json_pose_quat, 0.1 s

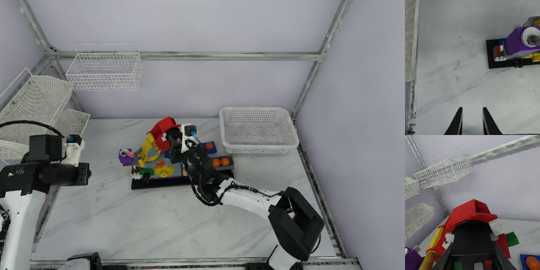R 386 38 284, 89 46 -3, 43 -86 -26, 40. L 249 324 267, 52 -1 -85, 0 -100 1, 22. Camera -120 -41 891, 65 -2 -76, -2 -100 1
{"right": {"position": [0.386, 0.038, 0.284], "rotation": [0.249, -0.713, -0.077, -0.651], "gripper": 0.040}, "left": {"position": [0.249, 0.324, 0.267], "rotation": [0.003, 0.963, 0.000, 0.270], "gripper": 0.022}}

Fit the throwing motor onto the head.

{"right": {"position": [0.388, 0.038, 0.283], "rotation": [0.173, -0.699, -0.143, -0.679], "gripper": 0.000}, "left": {"gripper": 0.021}}
